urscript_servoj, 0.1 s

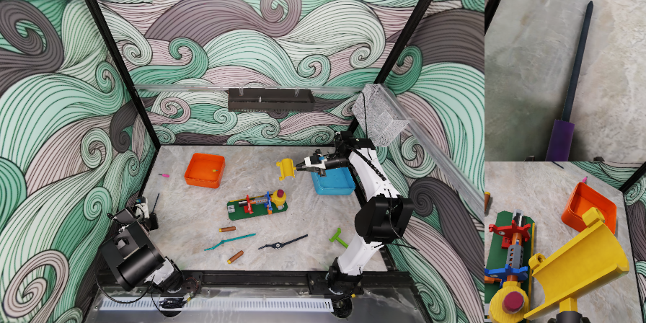R joints -3 104 101 -79 -62 -111, 357 -174 275, 12 88 -46, 88 12 46, 16. L joints 46 80 22 5 21 24, 253 473 23, 66 15 -74, 24 -97 1, 38. Camera -135 54 887, 65 0 -76, 1 -100 1
servoj([-0.0452, 1.8127, 1.7548, -1.3759, -1.0813, -1.9406]) # right
rq_move(213) # right
servoj([0.7993, 1.3986, 0.3920, 0.0902, 0.3590, 0.4210]) # left
rq_move(152) # left

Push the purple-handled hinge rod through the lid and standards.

rq_move(255) # right
servoj([0.7823, 1.4555, 0.4220, 0.1476, 0.3430, 0.4004]) # left
